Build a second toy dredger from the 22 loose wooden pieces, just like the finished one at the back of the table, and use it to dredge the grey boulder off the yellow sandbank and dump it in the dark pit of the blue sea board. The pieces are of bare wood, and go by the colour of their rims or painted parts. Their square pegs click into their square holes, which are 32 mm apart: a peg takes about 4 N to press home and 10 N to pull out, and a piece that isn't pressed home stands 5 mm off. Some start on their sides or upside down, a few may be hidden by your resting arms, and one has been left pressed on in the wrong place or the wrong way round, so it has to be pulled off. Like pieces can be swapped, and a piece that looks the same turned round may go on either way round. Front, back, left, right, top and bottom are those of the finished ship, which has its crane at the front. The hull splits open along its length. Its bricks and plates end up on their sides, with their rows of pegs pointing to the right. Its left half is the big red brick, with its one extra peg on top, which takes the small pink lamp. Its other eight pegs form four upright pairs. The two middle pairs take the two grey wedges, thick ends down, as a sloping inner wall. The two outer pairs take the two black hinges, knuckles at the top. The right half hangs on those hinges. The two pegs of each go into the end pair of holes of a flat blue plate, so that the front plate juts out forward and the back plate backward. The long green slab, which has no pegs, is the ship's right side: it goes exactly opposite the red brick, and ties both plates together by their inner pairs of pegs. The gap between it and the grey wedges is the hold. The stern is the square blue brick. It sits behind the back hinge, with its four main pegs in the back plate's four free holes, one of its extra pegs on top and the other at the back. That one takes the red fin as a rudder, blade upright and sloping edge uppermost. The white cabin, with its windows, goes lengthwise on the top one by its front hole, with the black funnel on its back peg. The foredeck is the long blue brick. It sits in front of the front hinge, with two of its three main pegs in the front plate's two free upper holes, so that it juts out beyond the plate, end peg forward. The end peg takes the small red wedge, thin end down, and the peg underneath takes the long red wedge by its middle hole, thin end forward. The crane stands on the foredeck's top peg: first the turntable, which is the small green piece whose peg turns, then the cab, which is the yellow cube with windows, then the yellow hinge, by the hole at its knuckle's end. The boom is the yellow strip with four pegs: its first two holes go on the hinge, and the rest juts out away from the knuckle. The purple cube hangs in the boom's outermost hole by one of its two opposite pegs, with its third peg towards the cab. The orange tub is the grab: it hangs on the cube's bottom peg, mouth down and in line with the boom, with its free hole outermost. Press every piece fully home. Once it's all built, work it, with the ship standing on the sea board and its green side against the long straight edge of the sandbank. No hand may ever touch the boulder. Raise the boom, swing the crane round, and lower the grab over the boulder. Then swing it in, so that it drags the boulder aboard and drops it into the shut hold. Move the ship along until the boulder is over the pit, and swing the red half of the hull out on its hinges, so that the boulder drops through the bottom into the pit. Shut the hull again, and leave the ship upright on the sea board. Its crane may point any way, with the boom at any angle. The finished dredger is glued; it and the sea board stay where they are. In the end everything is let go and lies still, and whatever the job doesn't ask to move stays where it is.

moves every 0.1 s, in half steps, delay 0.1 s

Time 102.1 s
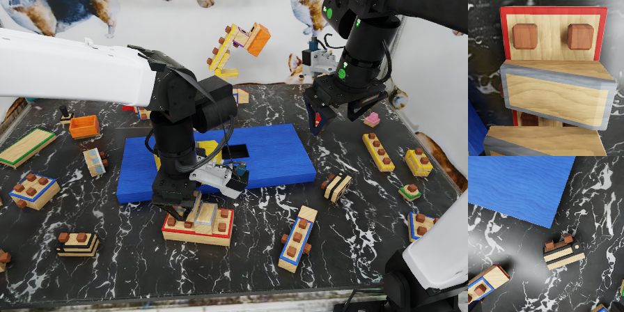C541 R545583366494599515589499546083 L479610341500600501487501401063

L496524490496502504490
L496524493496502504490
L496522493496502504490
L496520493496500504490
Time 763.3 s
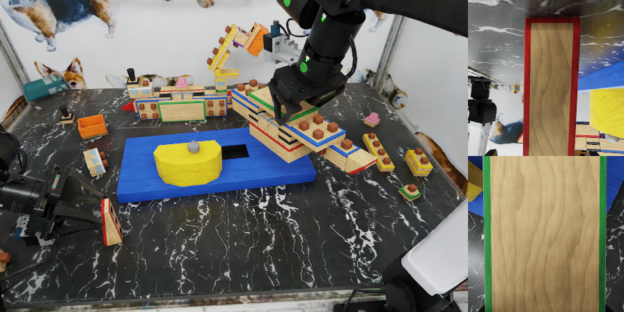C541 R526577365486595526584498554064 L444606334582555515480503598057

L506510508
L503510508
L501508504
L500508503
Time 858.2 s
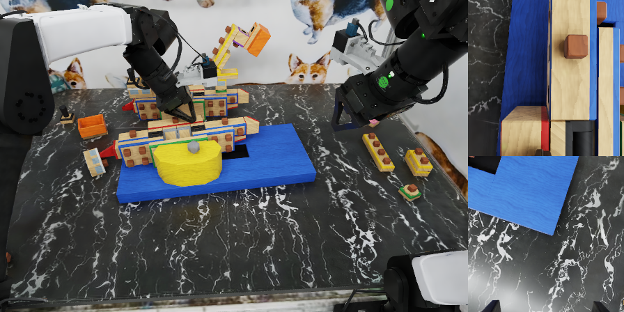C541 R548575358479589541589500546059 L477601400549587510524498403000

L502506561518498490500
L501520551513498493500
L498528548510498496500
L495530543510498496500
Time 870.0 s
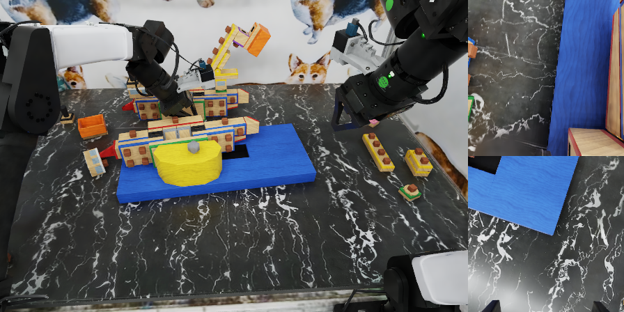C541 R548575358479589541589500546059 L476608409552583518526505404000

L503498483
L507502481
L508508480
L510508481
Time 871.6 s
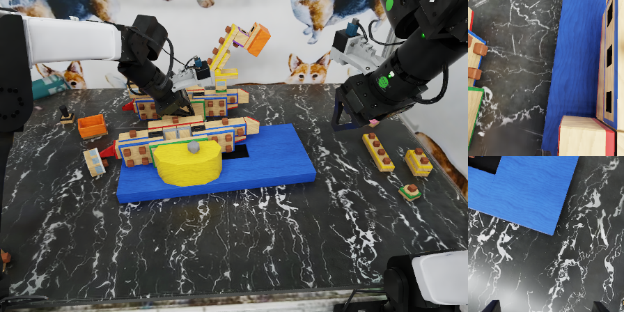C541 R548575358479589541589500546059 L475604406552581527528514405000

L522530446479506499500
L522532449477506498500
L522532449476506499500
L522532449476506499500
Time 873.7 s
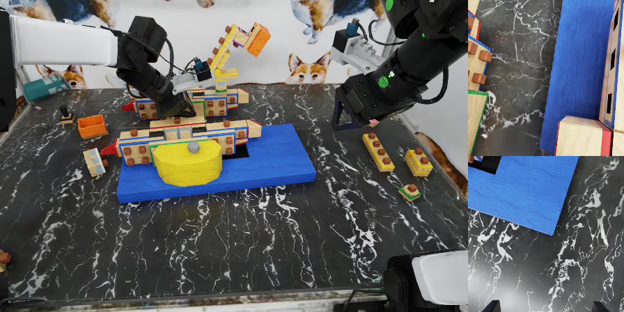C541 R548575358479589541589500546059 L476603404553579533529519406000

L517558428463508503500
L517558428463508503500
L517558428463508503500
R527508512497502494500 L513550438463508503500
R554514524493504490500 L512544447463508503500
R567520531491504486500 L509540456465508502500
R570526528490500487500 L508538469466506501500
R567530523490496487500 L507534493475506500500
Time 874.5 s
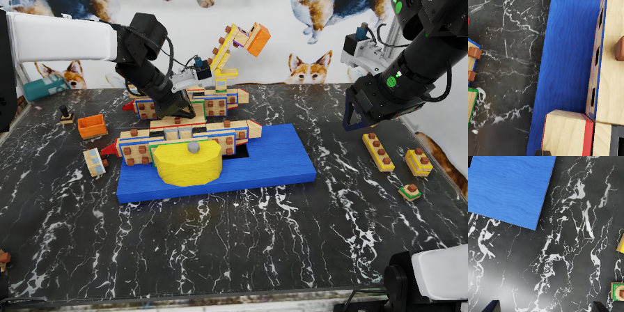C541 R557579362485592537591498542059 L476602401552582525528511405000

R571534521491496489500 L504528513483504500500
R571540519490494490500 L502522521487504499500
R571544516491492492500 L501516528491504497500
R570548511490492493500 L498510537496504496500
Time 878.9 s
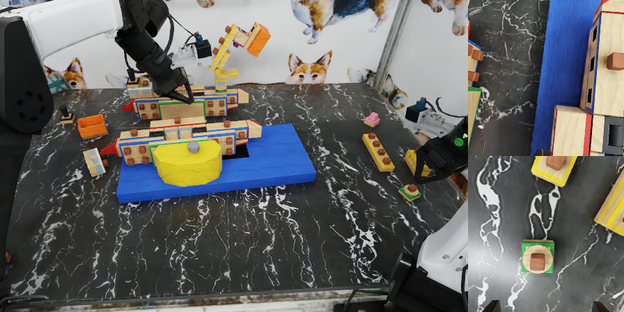C541 R599610360492598519591499542059 L476593404551585516526503403000

R496502496 L504504510
R496502496 L504504510
L504504510
L504502510
L507500510503500494500
L507498510503500494500
L507498510503500494500
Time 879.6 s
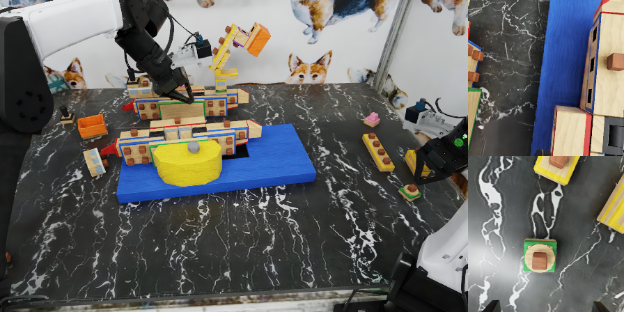C541 R598610359492598518591500542059 L476593404551584516525503403000

L506498508503500494500
L506498508503500494500
L504498510
L504500510
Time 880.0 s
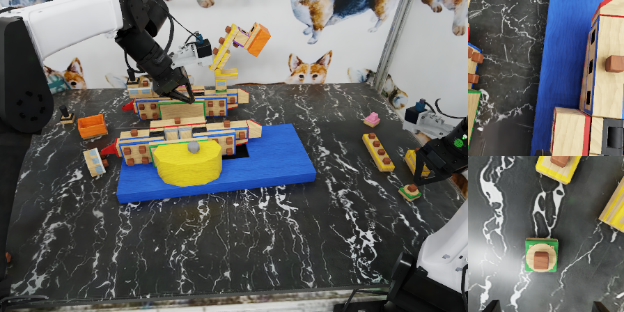C541 R598610359492598518591500542059 L476593404552584516525502403000

L504500510
L503500511
L503500508
L503500508
L503500508
L502500510
L503500508
L503502508
L502502507
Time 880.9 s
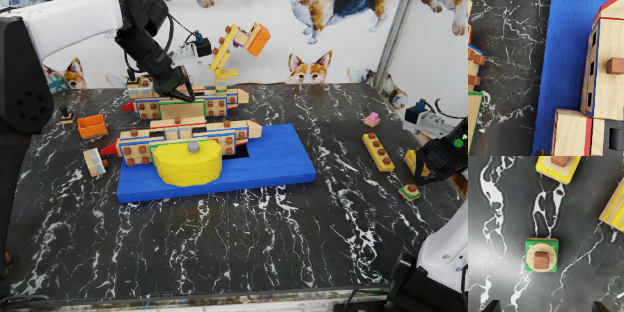C541 R598610359492598518591500542059 L476593405553583516525503403000

L503502506
L503502506
L501502504
L503502506
L503502506
L501502504
L501502504
L501502504
L501504504
L501504504
L501502504
L501502504
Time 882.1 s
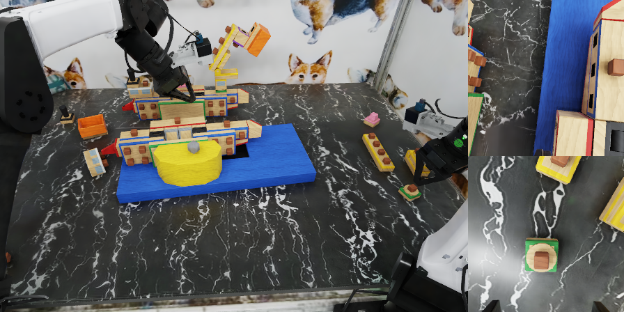C541 R598610359492598518591500542059 L477593405553583516525503403000

hold
R496524507500504500500
R493542510501508501500 L500502503
R493554513503510500500
R498546520504510499500
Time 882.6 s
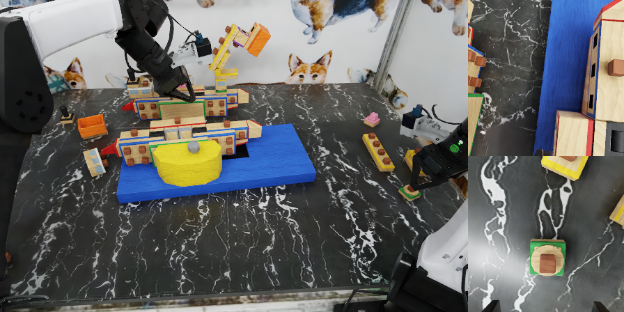C541 R596616358490598516591503541059 L477593405553583517525503403000

R503534525506508497500
R509528528507506496500
R507526524504506496500
R506524520504504496500
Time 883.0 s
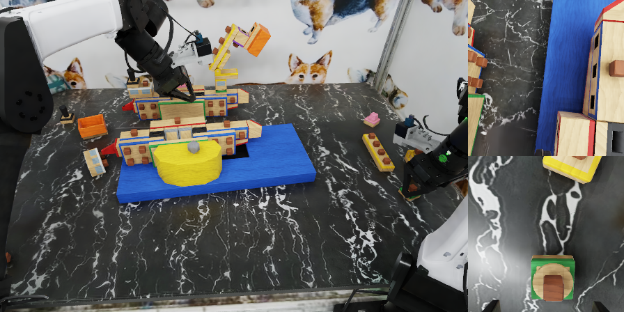C541 R596621360491598517592502539059 L477593405554583517525503403000

R506520517504504496500
R507518515504504496500
R507518515
R506516514
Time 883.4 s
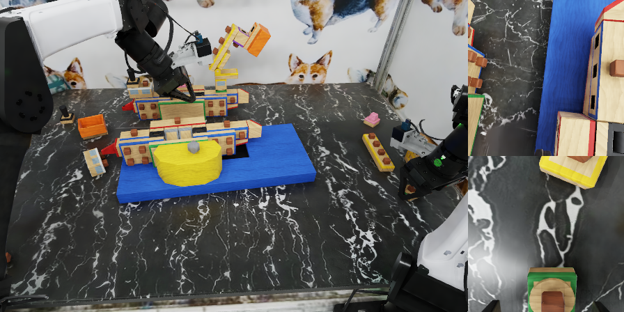C541 R596624360491598518592502538059 L477593405554583517525503403000

R504514513
R506510511
R504508510
R506506508
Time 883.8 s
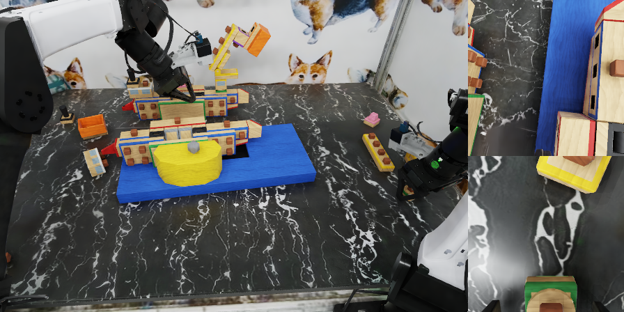C541 R596625361491598519592501538059 L477593405554583517525503403000

R504506507
R504504507
R504504507
R504504507
R504504507
R504504507
R506504506
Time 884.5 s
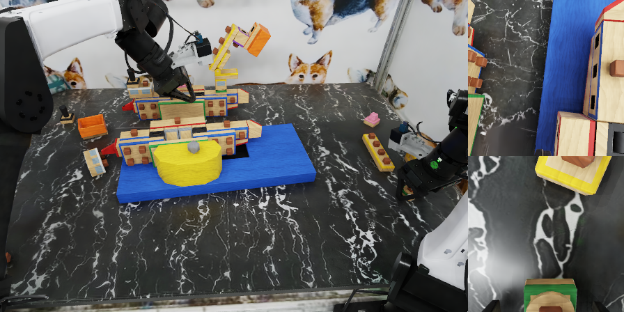C541 R596625361491598518593501538059 L477593405554583517525503403000

R506502503
R506500503
R504500501
R504500499
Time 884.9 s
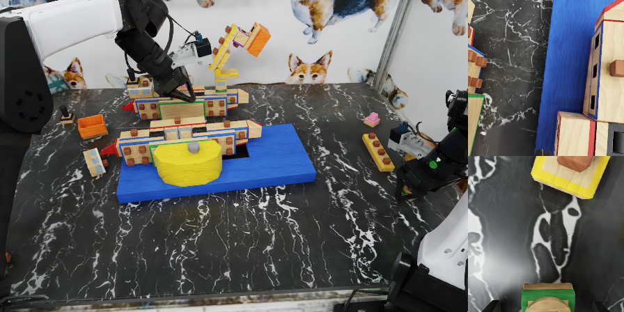C541 R596626362492598519593501537059 L477593405554583517525503403000

R504500499
R504500499
R504500499
R504500499
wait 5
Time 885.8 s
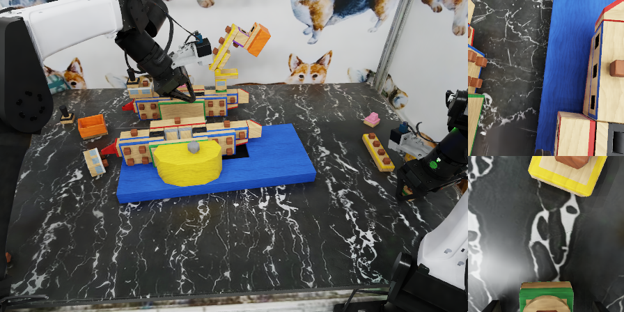C541 R596626362492598518593500537059 L477593405554583517525503403000

R501500501500500500460
R501500501500500500460
R500500500500500500460
R501500501500500500470
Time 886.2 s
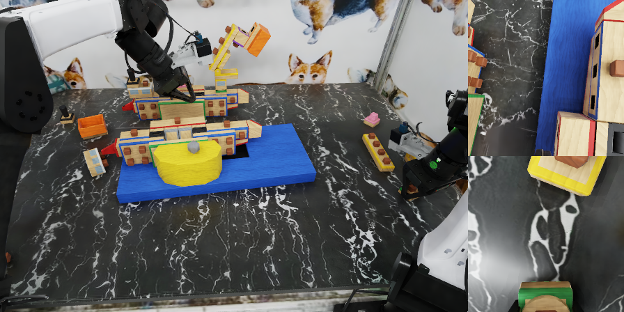C541 R596626362492598518593500537030 L477593405554583517525503403000

R501500501500500500470
R500500503500500500470
R500500503
R501500501
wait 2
R501488501
R501476501
R501462504 L474484498497492503500
R501450504 L449468492496482504500
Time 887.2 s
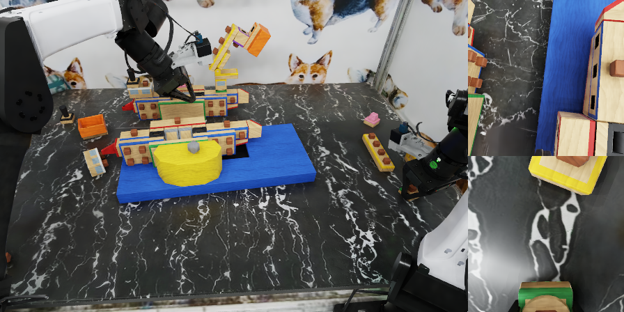C541 R596625361492598517593501537030 L476593405554583517526503403000

R501442504 L426454490493474507500
R500452503 L439452488497478506500
R489446523 L436442483499476507500
R478442543500502500490 L432444476497474509500
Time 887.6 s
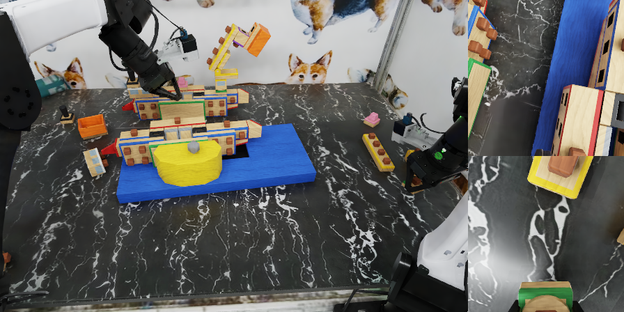C541 R596619364492598518593500537030 L466589404550585519538498407000

R470434563499504499490 L419450472493468510500
R462442566496508501490 L409452471495464511500
R454456556492510503490 L409456468495464511500
R451462550489512503490 L413460463495464511500
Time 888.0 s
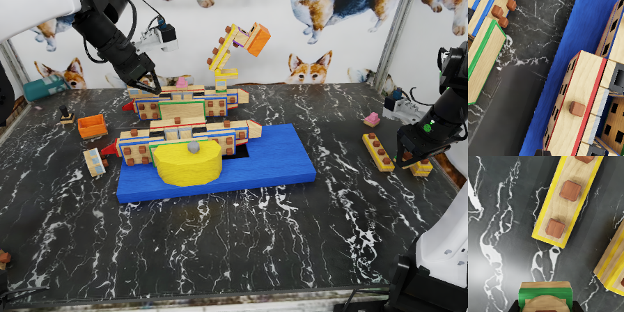C541 R589610376493598518593499538030 L453584401544587522553495415000

R447464549490514502490 L417462462495464511500
R444462549492514500490 L417466459495464511500
R443464548494514500490 L417468456493464513500
R440466545494514500490 L419472455493464513500
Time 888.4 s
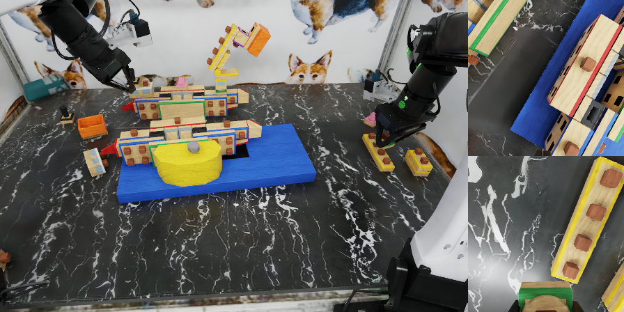C541 R581606385494598516593500536030 L443581396538589525565493425000

R437468542494514500490 L421474452495462511500
R434470539494514500490 L423478448493462510500
R431472537496514499490 L424480446495462511500
R430472532496514499490 L426480448495462511500
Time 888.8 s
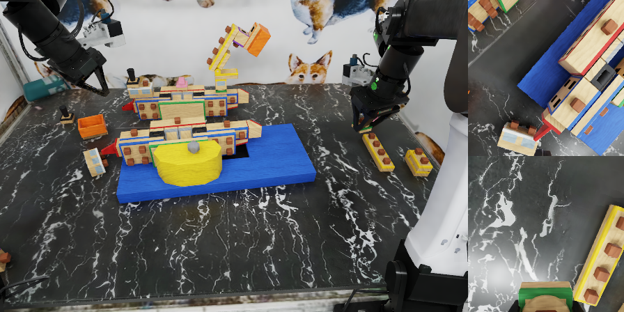C541 R569602393494599516594500533030 L431579389531591526578492438000

R428472531497514497490 L428484445495464511500
R427474527497514497490 L431494442495464511500
R425476523497514497490 L432504440493464513500
R425478520497514497490 L435510440495464511500
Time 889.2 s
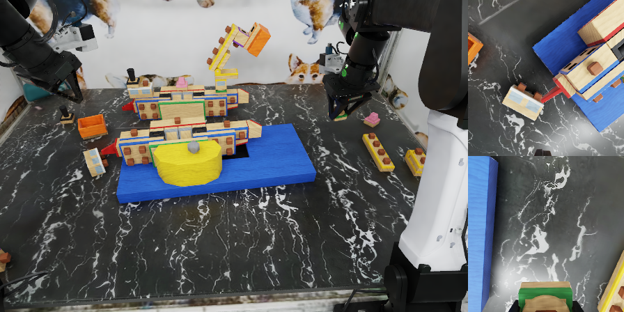C541 R554598399495599515596500530030 L420581378522594526589491456000

R424480515499514499490 L454502464499474510500
R422482511499512499490 L470494485503484511500
R421482510499512499490 L484488502506494508500
R420482509500512497490 L489488503506496508500
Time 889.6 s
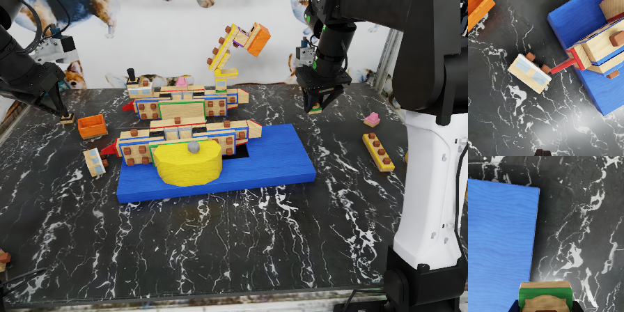C541 R540596401495599515596500527030 L417582375519595526592492463000

R421484504500514497490 L490488502506498508500
R421486499500514497490 L490490502506498508500
R422486494501514499490 L492488500506498508500
R422488491503512497490 L492490500504498507500
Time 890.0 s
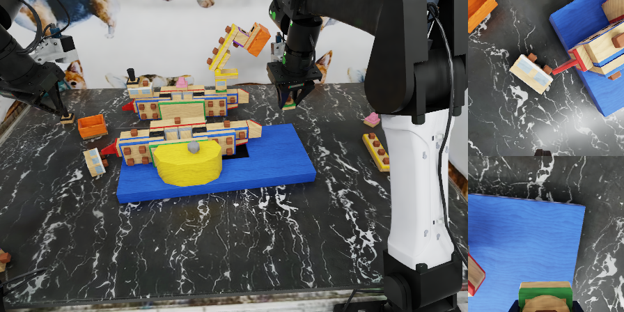C541 R525594401496599516597500524030 L417582375519595526593492463000

R423490490503512497490 L492488500504498507500
R422490489503512497490 L492488500504498507500
R422494486503512497490 L492488500504498507500
R430494483501512499490 L492488500504500507500
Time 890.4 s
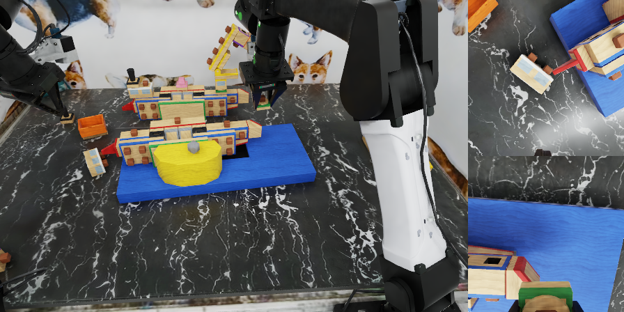C541 R512594400496598517597500522030 L417582375519595526593492463000

R453496488501512499490 L492488500504500507500
R466498489503512497490 L492488500504500507500
R473500491503510497490 L492488500504500507500
R473502493504508499490 L492488500504500507500
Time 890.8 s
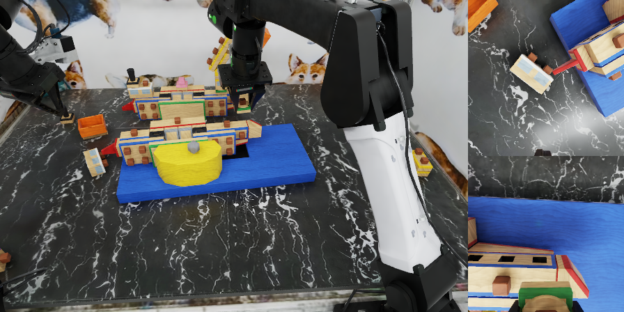C541 R503594396497599517598500519030 L416582375518595526593492464000

R470500493504506499490 L493488499504500507500
R476500496504506499490 L494488500506500506500
R482500499504504499490 L497488500504500504500
R486500500504504499490 L499492501
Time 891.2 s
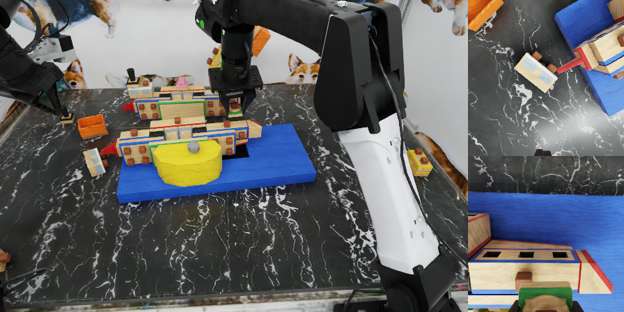C541 R499595394497599516598500517030 L415581375516595527593494464000

R486498503504504499490 L500494503
R484498502504504499490 L501494501
R483498503504502499490 L501494501
R489498503 L501494501
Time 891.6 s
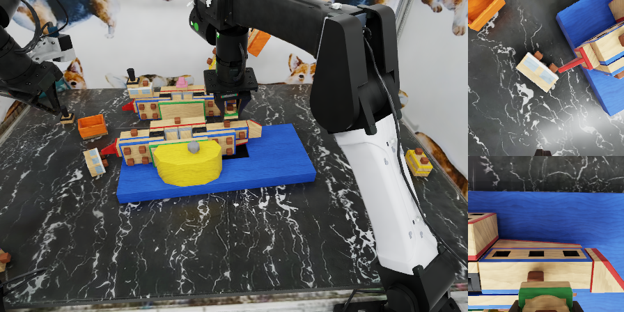C541 R496596393497599517599500517030 L415581375516595527593495464000

R494494506 L501494501
R500494506506502497490 L501494501
R502494507506502497490 L501494501
R502494507 L500494503
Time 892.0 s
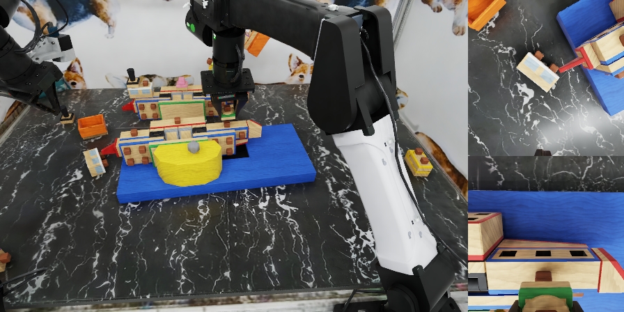C541 R496596393497598517599500516030 L415581375515595527593495464000

R500496506 L500496503
R500496506 L500496503
R500496506 L500496503
R500496506 L500496503
R500496506 L500496503
R500496506 L500496503
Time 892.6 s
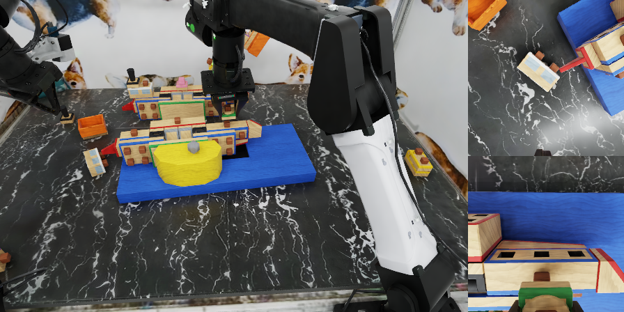C541 R496596393498598518599499516030 L415581375515595527593495464000

R499496504 L501496501
R499496504
R497496503
R497496503
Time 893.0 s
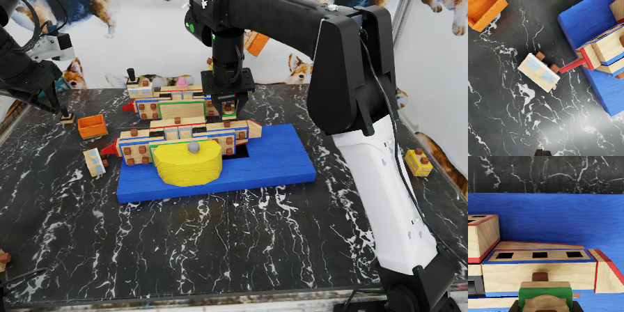C541 R496596394498598519599499516030 L415580375515595528593496464000

R499496501
hold
hold
R499498501
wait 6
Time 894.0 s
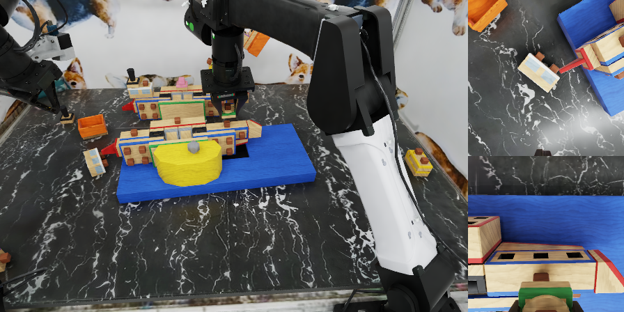C541 R496595394498598519599499516030 L415580375515595528593496464000

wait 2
R499508499
R497514497501500501490
R497516497
R499520496
R497508500
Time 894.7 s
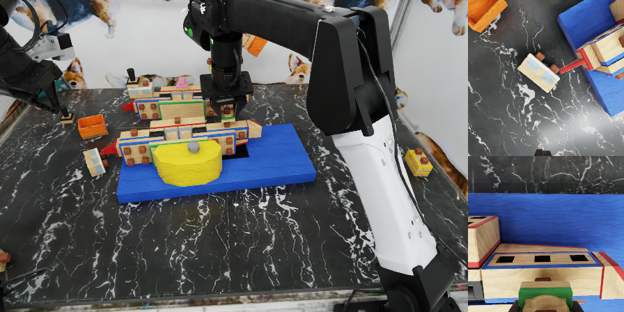C541 R496599393499598518599498516030 L415580375515595528593496464000

R499502501504498504490
R500494500504498504490
R500488500504500504490
R500484500506500506490
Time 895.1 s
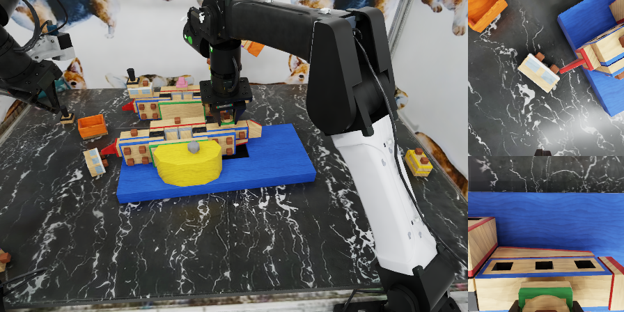C541 R496601393499598518599498516030 L415580375515595528593496464000

R500482500506500506490
R500482500506498506490
R500482500504498504490
R500482500504500504490
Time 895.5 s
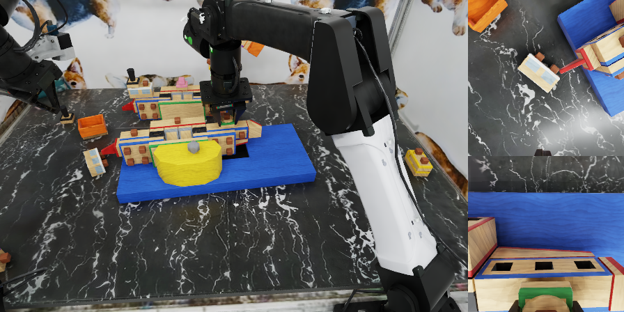C541 R496601393499598518599498516030 L415580375515595528593496464000

R500482500506500506490
R500482500506500506490
R500482500504500504490
R500482500504500504490
R500482500504500504490
R500482500504500504490
R500482500504498504490
R500482500504500504490
R500482500504500504490
R500482500504500504490
R500482500504500504490
R500482500504500504490
R500484500504498504490
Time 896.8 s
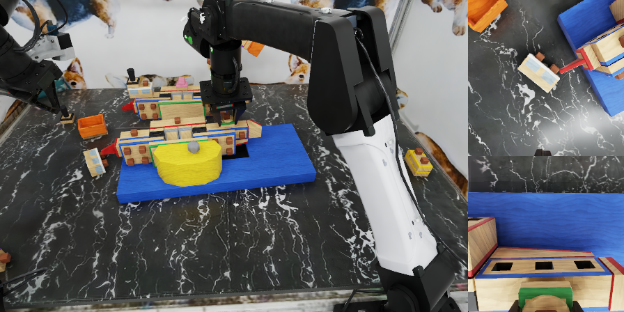C541 R495601393499598519599498516030 L415580375515595528593496464000

R500486500
R500492500
hold
R503502497
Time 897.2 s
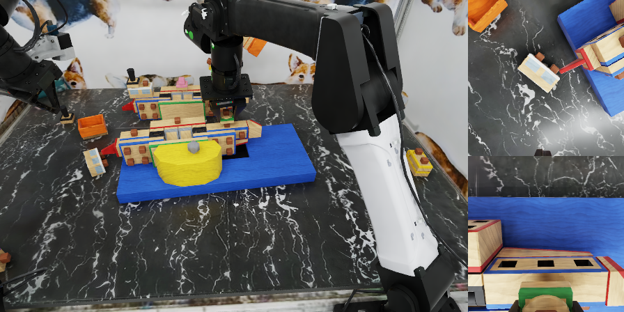C541 R495599394497598521599500516030 L415580375515595528593496464000

R503502497
hold
hold
R503498497
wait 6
